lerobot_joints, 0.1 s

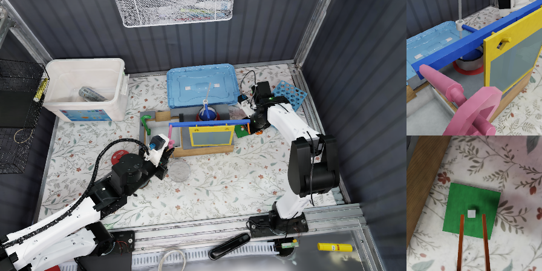R joints 5 97 69 -45 -5 -19, 364 -263 84, 27 11 -96, 41 -91 1, 30. L joints -51 59 33 4 -9 1, 243 45 209, 70 -62 -35, -68 -73 -7, 14. Camera -91 -49 923, 46 -3 -89, -10 -99 -2
{"right_j1.pos": 4.6, "right_j2.pos": 96.7, "right_j3.pos": 68.5, "right_j4.pos": -45.2, "right_j5.pos": -4.7, "right_j6.pos": -18.9, "right_grip.pos": 33, "left_j1.pos": -51.2, "left_j2.pos": 59.0, "left_j3.pos": 33.5, "left_j4.pos": 4.4, "left_j5.pos": -8.9, "left_j6.pos": 1.4, "left_grip.pos": 15}

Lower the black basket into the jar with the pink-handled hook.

{"right_j1.pos": 4.6, "right_j2.pos": 96.7, "right_j3.pos": 68.5, "right_j4.pos": -45.2, "right_j5.pos": -4.7, "right_j6.pos": -18.9, "right_grip.pos": 33, "left_j1.pos": -51.1, "left_j2.pos": 59.1, "left_j3.pos": 32.1, "left_j4.pos": 5.9, "left_j5.pos": -8.9, "left_j6.pos": 1.4, "left_grip.pos": 0}
